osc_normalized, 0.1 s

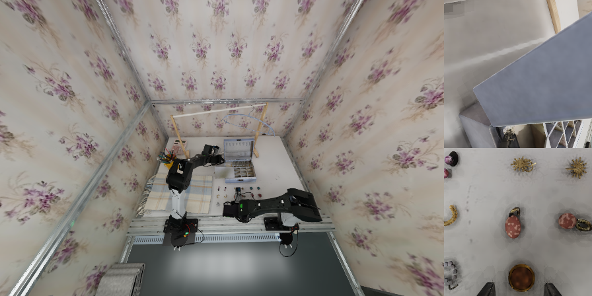R 112 -44 34, 50 1 -87, 3 -100 0, 38. L 419 33 66, 22 -78 -58, -25 -62 74, 0. Camera -124 59 886, 64 -1 -77, -2 -100 0

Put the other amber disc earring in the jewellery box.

[0.002, 0.001, -0.021, 0.000, 0.000, 0.000, 0.15, 0.000, 0.000, 0.000, 0.000, 0.000, 0.000, 1.00]
